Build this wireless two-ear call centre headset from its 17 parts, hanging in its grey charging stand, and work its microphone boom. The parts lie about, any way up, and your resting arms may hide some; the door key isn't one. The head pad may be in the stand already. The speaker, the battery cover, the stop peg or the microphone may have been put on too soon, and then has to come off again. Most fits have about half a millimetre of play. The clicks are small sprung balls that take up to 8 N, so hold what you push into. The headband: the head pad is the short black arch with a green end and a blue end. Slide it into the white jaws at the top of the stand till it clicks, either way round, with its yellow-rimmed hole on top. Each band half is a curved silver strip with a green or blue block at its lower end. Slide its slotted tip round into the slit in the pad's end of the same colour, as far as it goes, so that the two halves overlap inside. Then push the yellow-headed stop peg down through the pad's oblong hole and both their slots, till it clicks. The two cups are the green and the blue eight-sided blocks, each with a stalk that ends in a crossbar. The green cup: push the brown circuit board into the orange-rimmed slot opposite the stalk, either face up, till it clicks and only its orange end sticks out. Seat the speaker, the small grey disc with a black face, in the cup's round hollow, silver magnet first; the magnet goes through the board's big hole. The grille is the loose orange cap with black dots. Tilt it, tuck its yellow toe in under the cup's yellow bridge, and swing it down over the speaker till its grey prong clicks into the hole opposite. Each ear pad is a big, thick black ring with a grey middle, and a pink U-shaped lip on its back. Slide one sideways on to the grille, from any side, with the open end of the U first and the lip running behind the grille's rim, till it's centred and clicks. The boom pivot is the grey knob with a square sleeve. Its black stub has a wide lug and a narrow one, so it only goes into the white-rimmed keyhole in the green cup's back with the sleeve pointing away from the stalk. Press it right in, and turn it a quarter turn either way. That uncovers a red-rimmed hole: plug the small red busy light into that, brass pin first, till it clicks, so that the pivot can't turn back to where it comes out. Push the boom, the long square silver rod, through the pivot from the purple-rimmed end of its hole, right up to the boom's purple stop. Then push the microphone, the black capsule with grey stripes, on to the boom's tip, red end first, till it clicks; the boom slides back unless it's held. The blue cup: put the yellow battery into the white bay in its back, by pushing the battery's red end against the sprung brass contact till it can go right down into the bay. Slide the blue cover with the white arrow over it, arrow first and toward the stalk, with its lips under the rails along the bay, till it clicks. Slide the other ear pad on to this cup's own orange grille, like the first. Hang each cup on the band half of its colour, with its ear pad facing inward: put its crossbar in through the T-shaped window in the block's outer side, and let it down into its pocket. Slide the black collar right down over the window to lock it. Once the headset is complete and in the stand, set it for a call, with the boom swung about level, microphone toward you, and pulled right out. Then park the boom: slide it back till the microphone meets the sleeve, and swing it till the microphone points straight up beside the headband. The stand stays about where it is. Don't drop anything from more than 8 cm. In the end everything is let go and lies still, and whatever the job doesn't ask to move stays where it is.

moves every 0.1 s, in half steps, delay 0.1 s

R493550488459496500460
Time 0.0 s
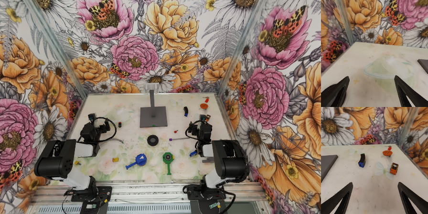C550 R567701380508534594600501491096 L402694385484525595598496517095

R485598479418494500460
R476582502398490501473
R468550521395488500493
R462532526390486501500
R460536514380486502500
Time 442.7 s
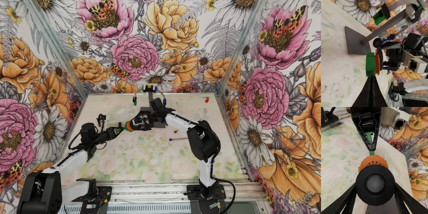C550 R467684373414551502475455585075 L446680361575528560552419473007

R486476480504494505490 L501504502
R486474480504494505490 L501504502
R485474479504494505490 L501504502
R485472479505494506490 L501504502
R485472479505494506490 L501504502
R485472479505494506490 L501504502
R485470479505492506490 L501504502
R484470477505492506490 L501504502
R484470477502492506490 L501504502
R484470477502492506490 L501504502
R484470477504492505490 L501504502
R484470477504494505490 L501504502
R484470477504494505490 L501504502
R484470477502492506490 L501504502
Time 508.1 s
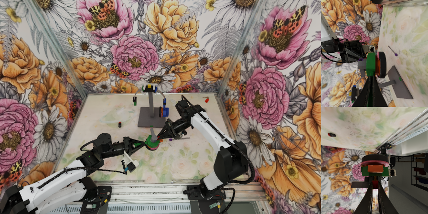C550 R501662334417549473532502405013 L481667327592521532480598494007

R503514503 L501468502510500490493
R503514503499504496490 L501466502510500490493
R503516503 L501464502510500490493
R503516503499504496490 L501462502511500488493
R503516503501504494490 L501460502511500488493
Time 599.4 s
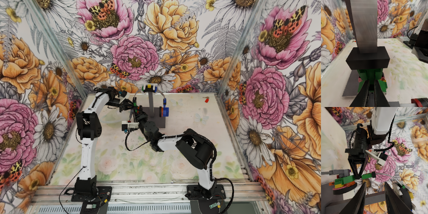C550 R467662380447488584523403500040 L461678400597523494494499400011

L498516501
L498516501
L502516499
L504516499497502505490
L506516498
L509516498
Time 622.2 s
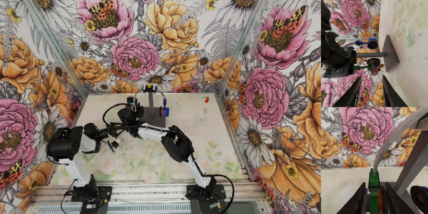C550 R465674398509512599600498492043 L445693369589504544497600498045

R489444429503474503500
R502422416501460504500
R533398414501450507500
R548376420502444512500
R565384419502440512500
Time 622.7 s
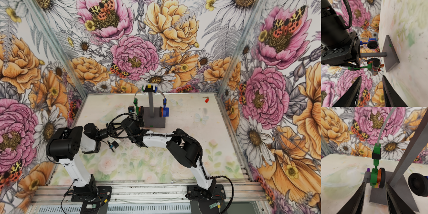C550 R469678382486523596599496515043 L445693369589504544497600498045

R578402421501438507500
R593416430503442503500
R596420435505444503500
R589418448509460505500
R580422459512472506500
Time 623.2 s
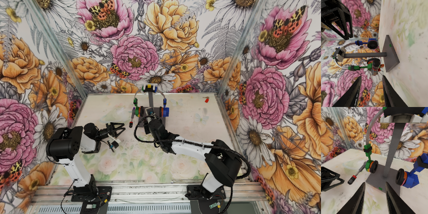C550 R493669369457527586590505544043 L445693369589504544497600498045

R543436470514480501500
R518452481513486497500
R503462487513490494500
R504462492513494494500
R506460495515496496500
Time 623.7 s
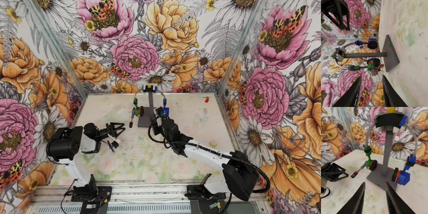C550 R496667367451526583587507549043 L445693369589504544497600498045

R507458497515498496500
R507458497513498497500
R506464498512498498500
R503476500507500499500
R500488503
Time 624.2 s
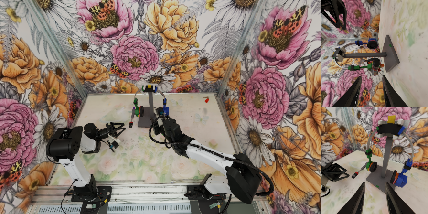C550 R497663366450523584586502551043 L445693369589504544497600498045

R500492503
R500492503
R500492503
R500492503
R500494503
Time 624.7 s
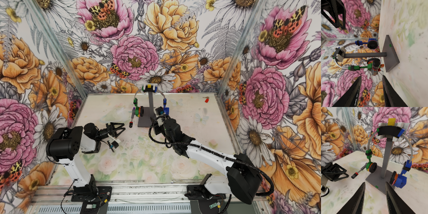C550 R497662366450522584586502551043 L445693369589504544497600498045

hold
hold
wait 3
L514506511503498500500
L528510521507498499500
L531510526510496500500
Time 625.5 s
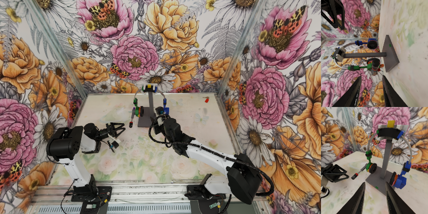C550 R497662366450522584586502551043 L445695370589504545497600497045

L531498526510498500500
L526486525510496500500
L523486522507498499500
L522492518
L517494515
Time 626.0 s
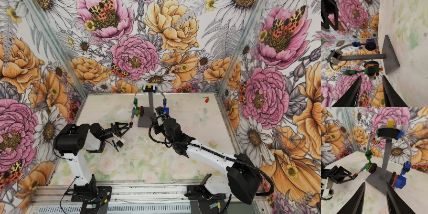C550 R497662367450522584586502550043 L451697372590504544496600500045

L517494512
L519492513504500499500
L523492512504502499500
L517490512
L510490510
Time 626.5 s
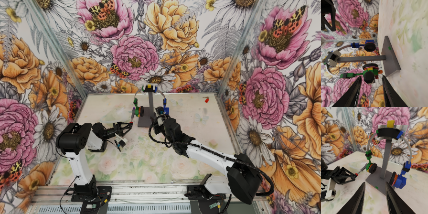C550 R497662367450522584586502550043 L454697373590504543496600500045

L506490508
L505490509
L505490509
L506490508
L505492506
L503496503
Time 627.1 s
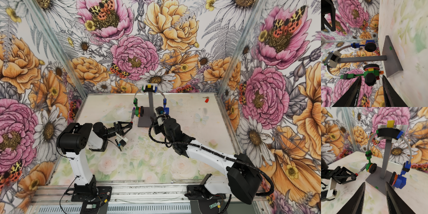C550 R497662367450522584586502550043 L455697374590503544496600501045

L501496502
hold
hold
hold
L500500500500502500495
L500500500500502500495
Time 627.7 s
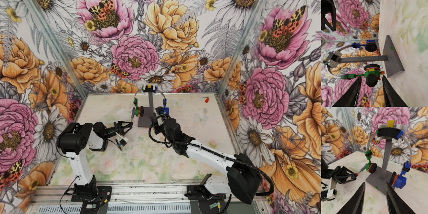C550 R497662367450522584586502550043 L455696374590503544497600501043

L500500500500500500494
L499502498497500500494
L499504498497500500494
L500504497497500500494
L499504498498500501494
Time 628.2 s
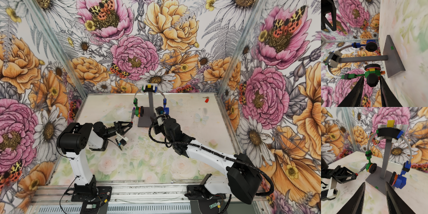C550 R497662367450522584586502550043 L455696374590502544497600501032

L499504498500500500494
L499504498500500500494
L502504499500500500494
L502500499500500500494
L500498500500500500494
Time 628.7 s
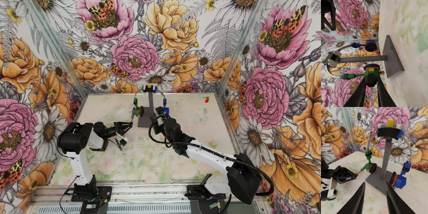C550 R497662367450522584586502550043 L455696374590503544497600501021

L499498498500500500494
L499498498500500500494
L500498500500500500495
L502498499500500500507
hold
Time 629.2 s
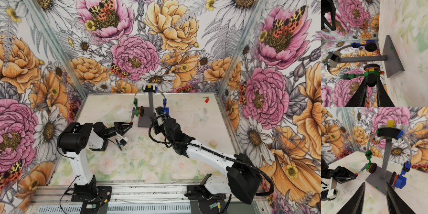C550 R497662367450522584586502550043 L455696374590503544497600501020

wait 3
L499498496
L499498493
L500498490
L500496490
L500496490
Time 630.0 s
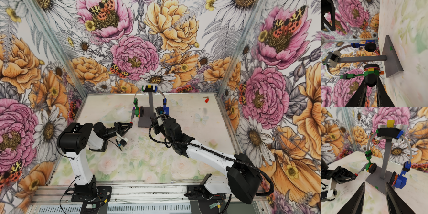C550 R497662367450522584586502550043 L455697373590503544497600500020

L501496492
L499494493
L501492494
L500492497
L500492497
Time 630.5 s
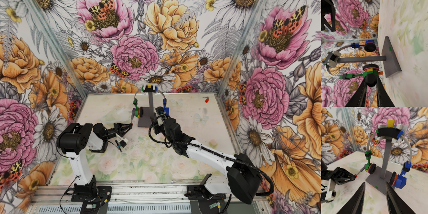C550 R497662367450522584586502550043 L454697372590503544497600499020

L500492497
L500492497
L502494499
L500496500
hold
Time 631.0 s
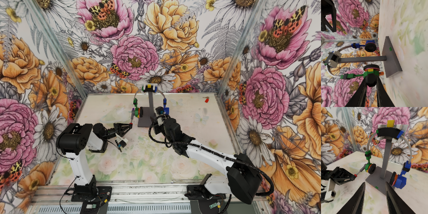C550 R497662367450522584586502550043 L454697372590503544497600500020

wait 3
L501498502
L503498503
L503498510
L503498516
L502500524
L501504527
L502506532
L502508534
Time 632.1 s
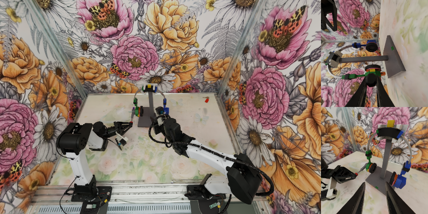C550 R497662367450522584586502550043 L455695375590502543497600501020

L500508538
L500508538
L500508531
L498508530
L500508528
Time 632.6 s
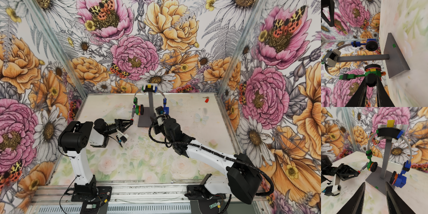C550 R497662367450522584586502550043 L455695379591502542497600501020

L500508528
L498508530
L498508530
L499508527
L499508527
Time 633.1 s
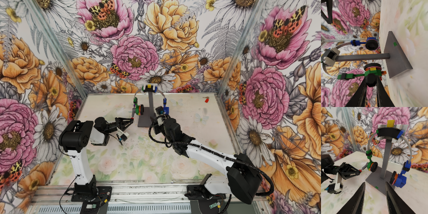C550 R497662367450522584586502550043 L455695382591502542497600501020

L497506525
L499506524
L498506520
L497508518
L498508517
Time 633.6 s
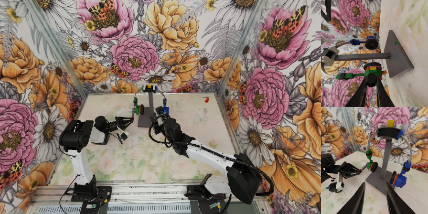C550 R497662367450522584586502550043 L455695383591503542497600500020

L498508517
L498508517
L499506514
L499506508
L499504506
L498504504
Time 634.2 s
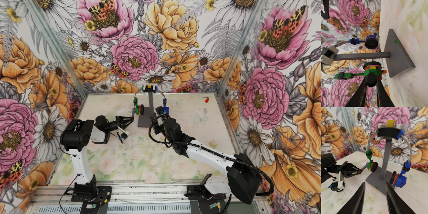C550 R497662367450522584586502550043 L455695385590502543497600501020

L500504503
hold
hold
hold
hold
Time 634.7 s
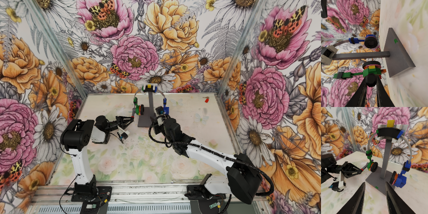C550 R497662367450522584586502550043 L455696385590503543497600501020

hold
L497502503
L497502505
L499502508
L499500508
L499500506
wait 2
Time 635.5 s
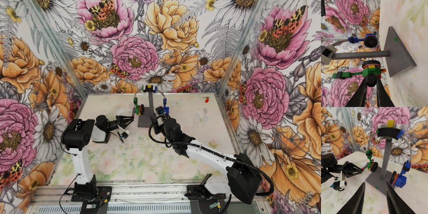C550 R497662367450522584586502550043 L455696386590502544497600501020

hold
L498500501500500500514
L500500500500502500505
hold
L501504494498502501495
L501506494
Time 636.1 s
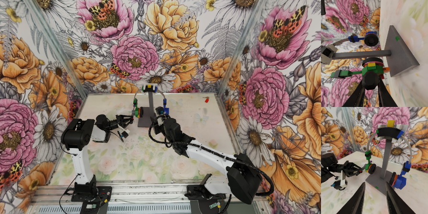C550 R497662367450522584586502550043 L455695387590502544497600502025

L501504494
L501504494
L501502494
L499502496
L503500485499500498500
L505498475499500496500
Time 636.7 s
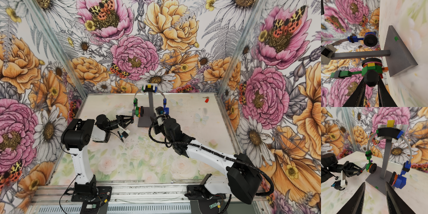C550 R497662367450522584586502550043 L455696387590503544496600501025

L504498473492500493500
L502492480487500490500
L501482486475500485500
L501474489464500481500
L501464494454500475500
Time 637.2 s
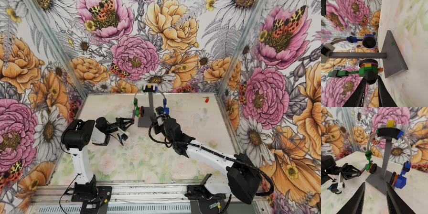C550 R497662367450522584586502550043 L455698383590504544501599489025

L500458500449498475500
L500454503446498472500
L499452506446498472500
L499450511446498472500
L498448517446498472500
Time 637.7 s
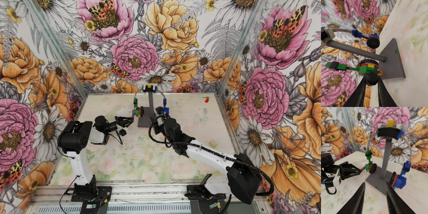C550 R497662367450522584586502550043 L455693382590504544516590459025

L499448521448498470500
L499450521449500472500
L499450521449500472500
L500448523450500473500
L500450523452498472500
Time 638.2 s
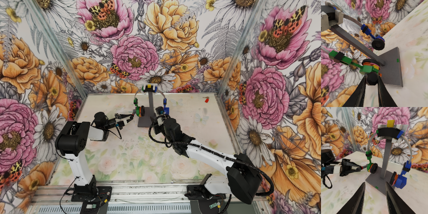C550 R497662367450522584586502550043 L456687386590504543529568433025

L500452526452498472500
L500454526453498474500
L500456528453498474500
L500460528453500474500
L498462530454500475500
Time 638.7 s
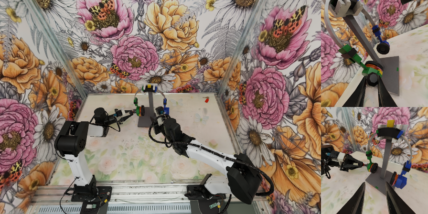C550 R497662367450522584586502550043 L456682391590504544538541417025

L500466531454500475500
L500470531456500477500
L500480531456498477500
L499486534456500477500
L499490534458500477500
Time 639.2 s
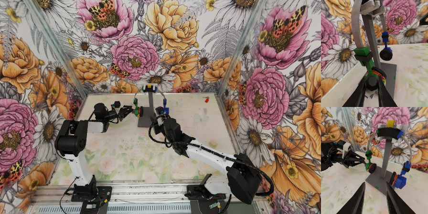C550 R497662367450522584586502550043 L456677396590503544543513411025

L499488537461498480500
L500490531469498484500
L499490527477498488500
L498494523485498491500
L498494520491498495500
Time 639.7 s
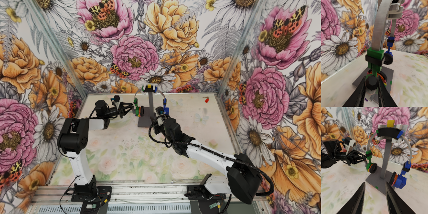C550 R497662367450522584586502550043 L456676401590503543543492410025

L498494517496498495500
L499494514
L497494513
L496490511
L498488510
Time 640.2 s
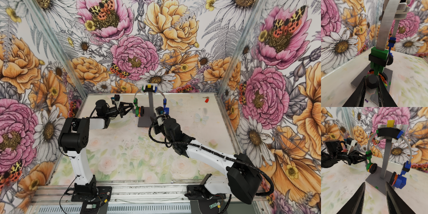C550 R497662367450522584586502550043 L456677402590503543543488411025

L498488510
L498490507
L498492504
L498494501
L498496501
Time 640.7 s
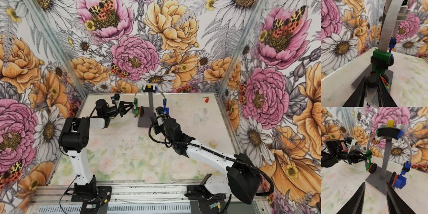C550 R497662367450522584586502550043 L456676402590502543543489410025

hold
hold
hold
hold
L498500501498500501514
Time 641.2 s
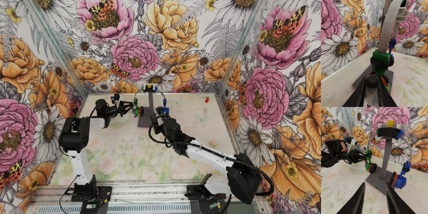C550 R497662367450522584586502550043 L456675402590502543543490410025

L498500501498500501514
L498502501498500501508
L499504498
L499506498
L500504497
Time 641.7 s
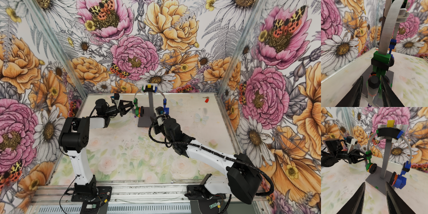C550 R497662367450522584586502550043 L456675403590502543543489411038

hold
hold
L494500492502502499500
L489498486503504500500
L477498478502506499500
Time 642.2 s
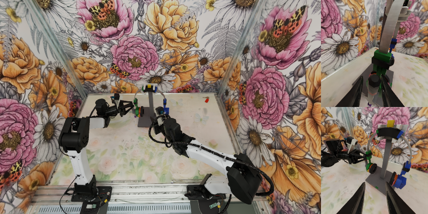C550 R497662367450522584586502550043 L455676403590503544544489411038

L468500467500508500500
L458496457500508500500
L448484452503508500500
L447472450504508499500
L454468452506508501500
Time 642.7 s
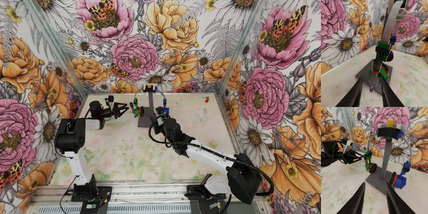C550 R497662367450522584586502550043 L444677399589503545545487412038

L468476457504510499500
L477480462503508500500
L482484465502508499500
L485482469502506499500
L489482473503506500500
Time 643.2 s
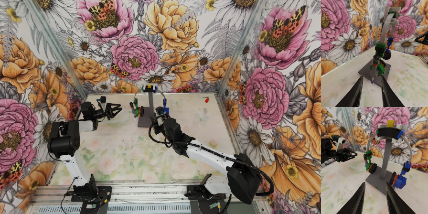C550 R497662367450522584586502550043 L437674396589503545545488411038

L493482475503506500500
L494482477
L492482478503504500500
L491482479
L495484481
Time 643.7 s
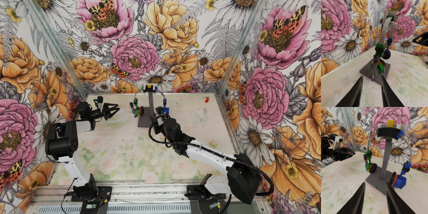C550 R497662367450522584586502550043 L433672395589502546545489412038

L501488482
L505490481
L506490482
L506490482
L504490486
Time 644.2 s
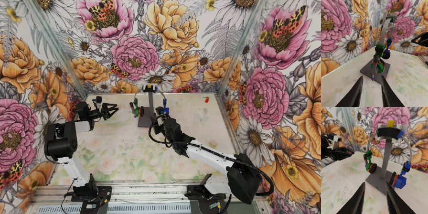C550 R497662367450522584586502550043 L433672394589502545545489411038

L502494490
L502500496
hold
hold
hold
